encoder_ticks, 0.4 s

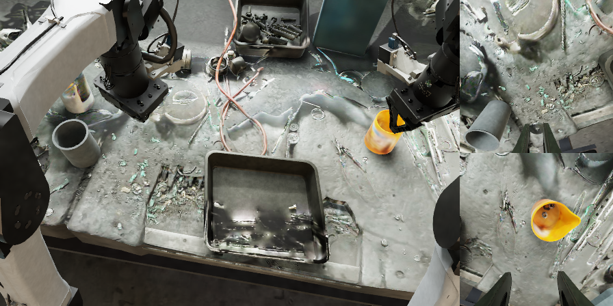R joints -3 121 116 -83 0 -38, 413 -263 145, 4 -1 -100, 57 -82 3, 49. L joints -7 106 94 -76 0 19, 352 195 138, 3 0 -100, -44 -90 -1, 15. Camera -3 -3 707, 47 5 -88, 16 -99 3
2015,3425,3371,1101,2052,1615,49,1967,3258,3118,1186,2046,2263,15

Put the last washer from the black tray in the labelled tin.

2016,3397,3348,1113,2052,1616,50,2165,3394,3352,1154,2036,2505,0
